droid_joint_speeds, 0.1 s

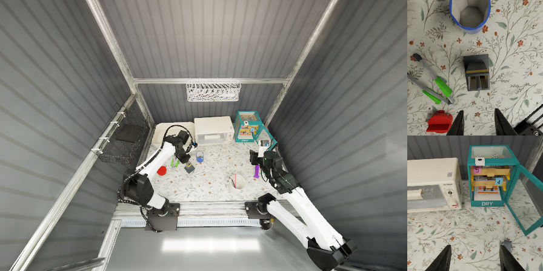R joints 21 37 42 -31 20 10, 261 -263 265, 91 -1 -42, -1 -100 0, 54. L joints -24 87 76 -69 4 26, 269 173 162, 11 -13 -98, -77 -64 0, 31. Camera -115 49 882, 63 0 -77, -1 -100 -1

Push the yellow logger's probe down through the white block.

[0.00, 0.00, 0.00, 0.00, 0.00, 0.00, 0.41, -0.08, 0.08, -0.20, 0.33, -0.03, -0.21, 0.68]
